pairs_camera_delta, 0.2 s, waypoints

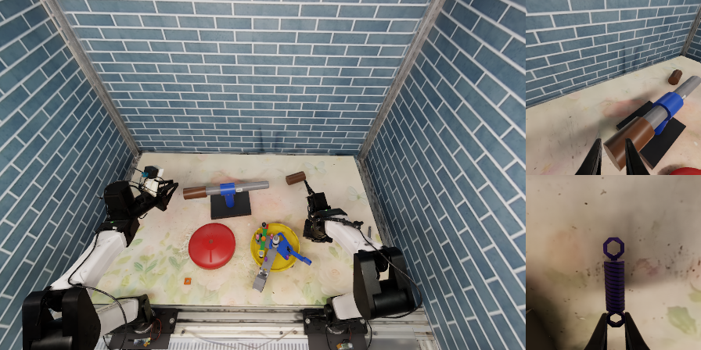R 201 233 910, 5 42 91, 97 19 -14, 15. L -315 33 821, 49 -47 73, 86 39 -32, 20. Camera 899, 2 -62 -78

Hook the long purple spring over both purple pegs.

R: position x=+0 y=-6 z=-7 rotation rx=+0.2 ry=-0.1 rz=+0.1 grip=-15 | L: rotation rx=-0.1 ry=+0.0 rz=+0.0 grip=+1
